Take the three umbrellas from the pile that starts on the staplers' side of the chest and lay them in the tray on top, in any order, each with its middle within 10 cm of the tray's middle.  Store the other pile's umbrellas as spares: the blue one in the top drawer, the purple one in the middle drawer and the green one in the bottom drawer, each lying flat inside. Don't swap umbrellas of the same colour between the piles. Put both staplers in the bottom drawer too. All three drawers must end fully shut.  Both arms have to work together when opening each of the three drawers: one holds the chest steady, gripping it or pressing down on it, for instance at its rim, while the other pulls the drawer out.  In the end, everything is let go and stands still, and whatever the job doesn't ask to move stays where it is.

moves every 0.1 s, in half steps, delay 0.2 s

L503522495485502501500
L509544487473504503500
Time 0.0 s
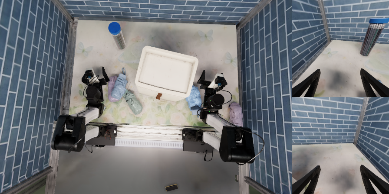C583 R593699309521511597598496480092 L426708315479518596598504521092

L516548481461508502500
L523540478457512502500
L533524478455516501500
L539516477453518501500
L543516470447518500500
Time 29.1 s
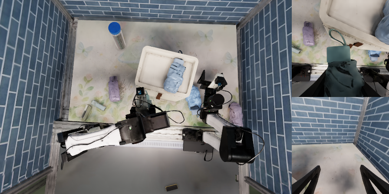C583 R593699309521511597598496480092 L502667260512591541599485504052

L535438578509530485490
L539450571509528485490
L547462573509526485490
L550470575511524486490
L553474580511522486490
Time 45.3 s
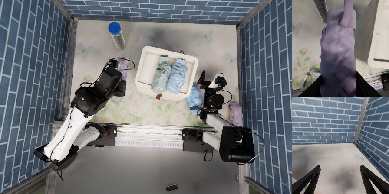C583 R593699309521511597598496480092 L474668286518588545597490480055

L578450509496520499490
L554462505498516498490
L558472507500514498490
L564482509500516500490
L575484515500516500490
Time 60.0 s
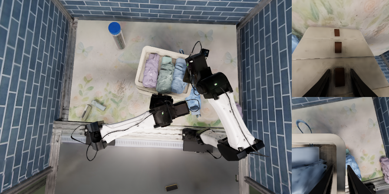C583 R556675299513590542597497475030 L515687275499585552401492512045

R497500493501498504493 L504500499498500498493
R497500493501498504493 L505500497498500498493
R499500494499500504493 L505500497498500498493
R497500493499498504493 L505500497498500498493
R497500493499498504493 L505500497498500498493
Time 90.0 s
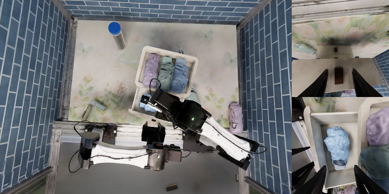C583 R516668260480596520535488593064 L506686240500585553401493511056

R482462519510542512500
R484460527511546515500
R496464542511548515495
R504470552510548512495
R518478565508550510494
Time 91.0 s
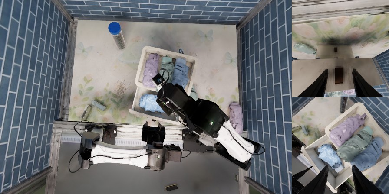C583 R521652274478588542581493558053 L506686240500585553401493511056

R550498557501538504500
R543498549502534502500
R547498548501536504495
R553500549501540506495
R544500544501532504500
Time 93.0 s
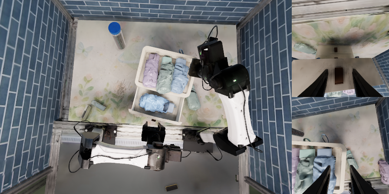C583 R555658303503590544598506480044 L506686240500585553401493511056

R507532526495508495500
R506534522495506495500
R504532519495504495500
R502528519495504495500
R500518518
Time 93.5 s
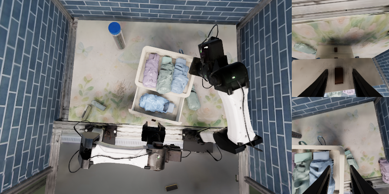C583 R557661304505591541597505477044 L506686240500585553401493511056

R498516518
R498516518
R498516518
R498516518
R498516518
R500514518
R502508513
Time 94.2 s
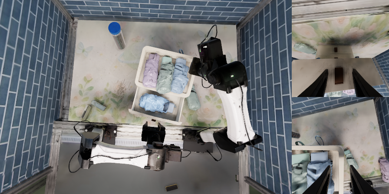C583 R557662304506591540597504476044 L506686240500585553401493511056

R503500507
R505496503
R505496503
R504496503
R505496503
R505496503
R505496503
R505496503
R505496503
R504496503
R502496502
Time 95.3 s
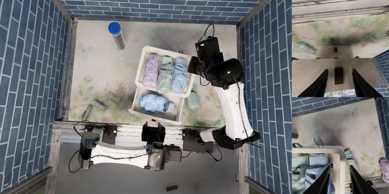C583 R556664306507592539597503476044 L506686240500585553401493511056

hold
hold
hold
L505500505
L508498510503502496500
L518498522503502495500
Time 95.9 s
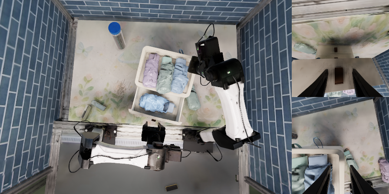C583 R557663306508592540597503475044 L506686240500585553401493511056

L524496533505502495500
L528496555505502495500
L531494567505504497500
L534494582505504497500
L535492591505502497500
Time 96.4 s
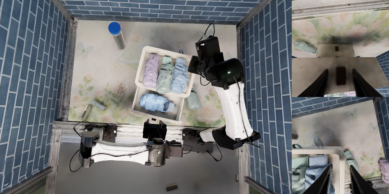C583 R557663306508591540597503475044 L508686245501585553401494511056

L536490595505502497500
L535490591505504497500
L528490565505504497500
L525492556505504497500
L524494552
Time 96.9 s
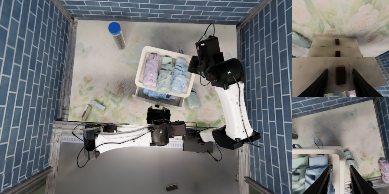C583 R557663306508591540597503475044 L512686262501584554401494510056

L523494547
L521496547
L521498539501500494500
L520498535
L516500532
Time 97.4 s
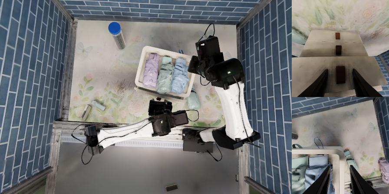C583 R557663306508591540597503475044 L514686270500584555401494511056

L514500529
L515500527
L515500527
L513500525503498496500
L511502525
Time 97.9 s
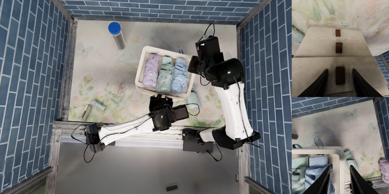C583 R557663306508591540597503475044 L515686274501584554401494510056

L511500518
L511498516
L511498516
L511498516
L511498516
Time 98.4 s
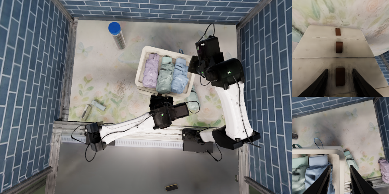C583 R557663306508591540597503475044 L515687275500584554401493511056

L509496516
L509496516
L509496516503496495500
L509496516503496495500
L509496516503496495500
L509496514503496495500
L509496516503496495500
L509496516503496495500
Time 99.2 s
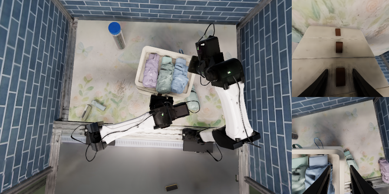C583 R557663306508591540597503475044 L515687275500584554401493511056

L509496516503496495500
L509496516505496495500
R499504506504500501500 L516498511509494487500
R496506511508500502500 L523500509515492478500
R496522511507500504500 L527522489518494471500
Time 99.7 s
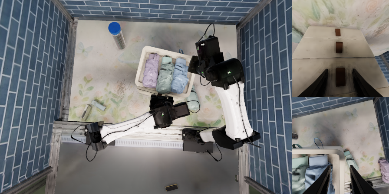C583 R557663306508591540597503475044 L515687275500585553401493511056

R498532510507500504500 L526536471524496464500
R500532502507502504500 L513544466521502467500
R500522498507500504500 L510538469516504469500
R501514496507500504500 L508530481513504474500
R500502498507500504500 L511508494511502478500
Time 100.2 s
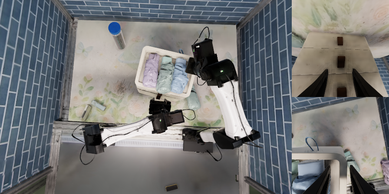C583 R557672307508592538597501475044 L515700269507580559401499513056

R501500496507500504500 L507502507507500483500
R501498494505500503500 L501500515505500487500
R502502490 L495504517504502493500
R502498490 L491504515
R502496492 L496496518
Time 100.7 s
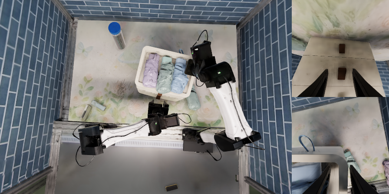C583 R557675307508592538597502475044 L515705269511578561401503514056

R501492494 L501490516503502495500
R501492494 L503488517501500494500
R501492494 L501488516
R502492492 L502490513
R502492492 L504490511
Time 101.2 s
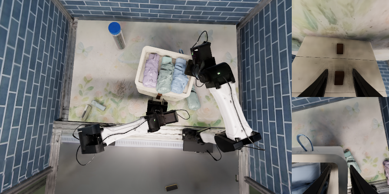C583 R557675306508592538597502475044 L514706273510578562401503513056

R502492492 L506490511
R502492492 L507490507
R501492494 L507490504
R501492494 L508490502
R498496498 L506490501501500494500
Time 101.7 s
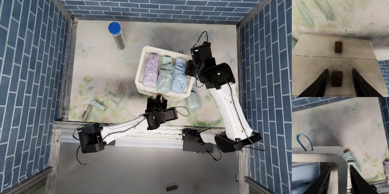C583 R557675306508592539597502475044 L513706275510578562401503513056

R498500500 L506490501501500494500
L506490501501500494500
L506490501501500494500
L506490499501500494500
L506490501501500494500
L506490501501500494500
L506490501
L506490501501500494500
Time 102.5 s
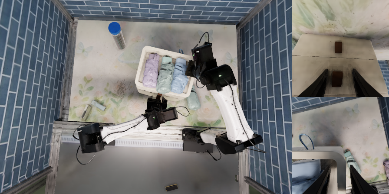C583 R557674306508591540597503475044 L513706275510578562401503513056

L506490501
L506490501
R500500498500500500495 L506490501501500494495
R500500500500500500495 L506490501501500494495
R500500500500500500493 L504492501501500496493
R500500500500500500493 L500492500500500498493
R500500500500500500493 L500492502500498498493
R500500500500500500493 L498494502502498500493
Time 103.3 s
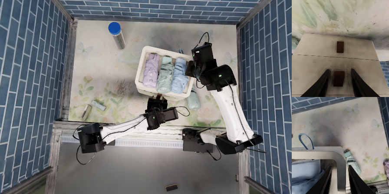C583 R557674306508591540597503475036 L514706275512578562401505513048

R500500500500500500493 L496494501502498500493
R500500500500500500493 L496494501502498500493
R500500500500500500493 L496494501502498500493
R500500500500500500493 L494494501502498500493
R498500500500500500493 L494494501502498502493
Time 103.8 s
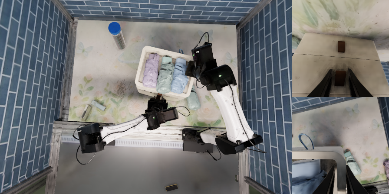C583 R557674306508591540597503475021 L515706275513578562401506513034

R498500502500500502493 L494494501502498502493
R498500502500500502493 L494496501502498502493
R496500501500498502495 L494494501502498502493
R496500501500498502495 L494496501502498502493
R496500501500498502506 L494496501502498502493
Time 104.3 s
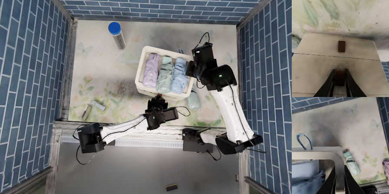C583 R558674305509591540597502474016 L515706275513578562401506513021

R496500501 L494496501502498502493
R496500501 L494494501502498502495
R496500501 L494496501502498502495
R496500501 L489496494502496502506
R496498501 L482496486500494502500
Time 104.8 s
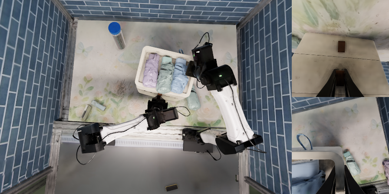C583 R558674305509591540597502474016 L515706275513578562401506513018

R496500501 L476496467500492502500
L467496449500490502500
L461496429502490500500
L456496422502490500500
L456496422502488500500
L458494426502488500500
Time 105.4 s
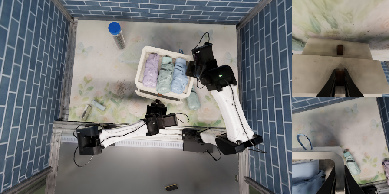C583 R558674305509591540597502474016 L513706265512578561401505513018

L459494431502488500500
L461494439502488498500
L463494452502490498500
L469492463502490498500
L473492470505492497500
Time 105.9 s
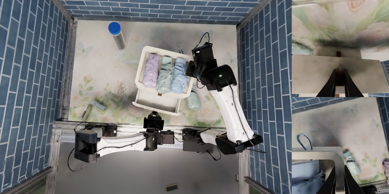C583 R558674305509591540597502474016 L509706251511578561401504513018

L476492477505492497500
L479490482505492497500
L480490486505494497500
L483490493505494497500
L485490493505494497500
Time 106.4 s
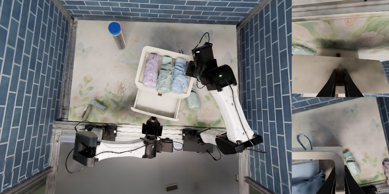C583 R558674305509591540597502474016 L508706245512578561401504513018

L487490491505496497500
L487490491505496497500
L489490496505496497500
L490490500505496497500
L489490502505496497500
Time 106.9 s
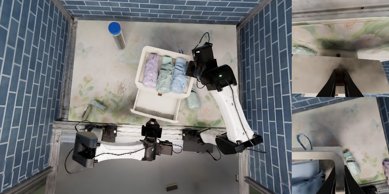C583 R558674305509591540597502474016 L507706243512578561401505513018

L489490502505496497500
L489490502505496497500
L491490502505496497500
L489490502505496497500
L491490502505496497500
R500498502500500500524 L491490502505496497500
R500498502500500500524 L489490502505496497500
R504500501501502496515 L489490502505496497500
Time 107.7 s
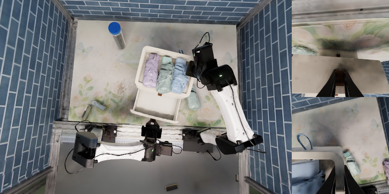C583 R557674305506592540597504475025 L507706242512578561401505513018

R513504498500504492500 L491490502505496497500
R516506499498504489500 L491490504505496497500
R517506497498506489500 L491490504505496497500
R517506497498506489500 L491490504505496497500
R519506498498506487500 L491490504505496497500
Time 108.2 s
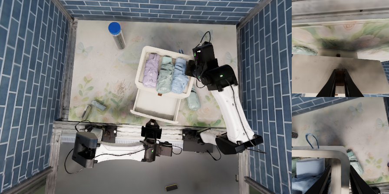C583 R555673306502591541597508476040 L507706242512578561401505513018

R519506498498504487500 L491490504505496497500
R519506498498506487500 L491490504505496497500
R519506498498506487500 L491490506504496499500
R519506498498506487500 L493492507504496499500
R519506498498506487500 L494492509504496499500
R519506498498504487500 L495490507504496499500
R519506498498504487500 L495492507504496499500
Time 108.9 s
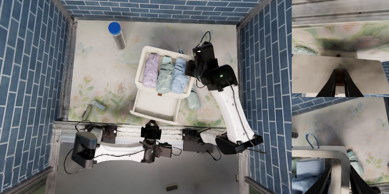C583 R555673306502591541597508476040 L507706241512578561401505514018

R523500488495504487500 L494492509504496499539
R526494481489506484500 L494492509504496499539
R527470479489504484500 L493496503504498503522
R525452478487504483500 L491510494502500509500
R529444487491498486500 L489514485502502511500
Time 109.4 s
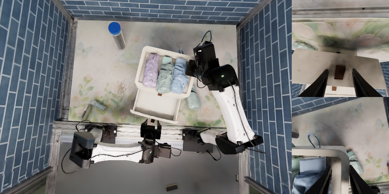C583 R555671306502591541597508477040 L506703242515577563401510511056

R533444496494494489500 L487516481500504512500
R562478484488490487500 L490518478498506512500
R591510473483490484500 L492518480497508514500
R582530467481494484500 L493518486497506514500
R575536454481492484500 L494518491497506514500
